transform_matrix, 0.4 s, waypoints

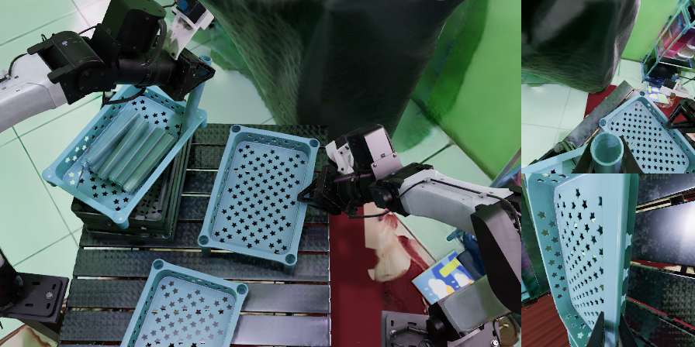R 226 -135 66, 9 72 -69, -8 -69 -72, 11. L 342 58 281, 52 -57 -63, -67 -74 12, 20. Camera -220 -93 988, 47 5 -88, 11 -99 0
right matrix: 0.993 -0.077 0.091 0.226 -0.119 -0.686 0.718 -0.135 0.007 -0.723 -0.690 0.066; gripper: 0.011
left matrix: 0.532 -0.665 0.523 0.342 -0.357 -0.737 -0.574 0.058 0.768 0.119 -0.630 0.281; gripper: 0.020

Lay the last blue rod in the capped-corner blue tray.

right matrix: 0.990 -0.133 0.047 0.212 -0.132 -0.745 0.654 -0.151 -0.052 -0.654 -0.755 0.045; gripper: 0.000
left matrix: 0.712 -0.598 0.368 0.331 -0.449 -0.790 -0.417 0.115 0.540 0.132 -0.831 0.254; gripper: 0.000
